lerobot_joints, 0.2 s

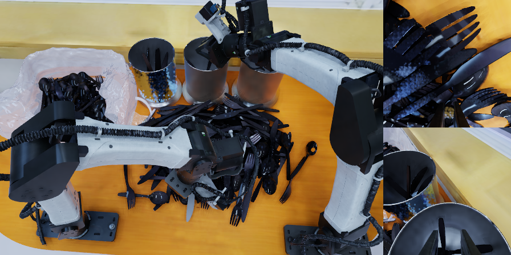R joints 28 114 90 -11 -26 -17, 458 19 169, 44 73 -52, 85 -52 -1, 25. L joints -70 104 68 -61 -8 55, 123 45 27, 9 15 -98, -82 57 0, 10. Camera -97 -1 711, 48 5 -87, 7 -100 -2
{"right_j1.pos": 28.0, "right_j2.pos": 113.9, "right_j3.pos": 89.9, "right_j4.pos": -11.1, "right_j5.pos": -26.2, "right_j6.pos": -16.6, "right_grip.pos": 26, "left_j1.pos": -69.7, "left_j2.pos": 103.6, "left_j3.pos": 68.2, "left_j4.pos": -60.7, "left_j5.pos": -8.0, "left_j6.pos": 54.5, "left_grip.pos": 11}

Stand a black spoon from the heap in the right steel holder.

{"right_j1.pos": 26.1, "right_j2.pos": 107.6, "right_j3.pos": 91.0, "right_j4.pos": -24.0, "right_j5.pos": -28.9, "right_j6.pos": -26.9, "right_grip.pos": 27, "left_j1.pos": -66.2, "left_j2.pos": 95.3, "left_j3.pos": 69.8, "left_j4.pos": -66.5, "left_j5.pos": -6.6, "left_j6.pos": 54.7, "left_grip.pos": 0}
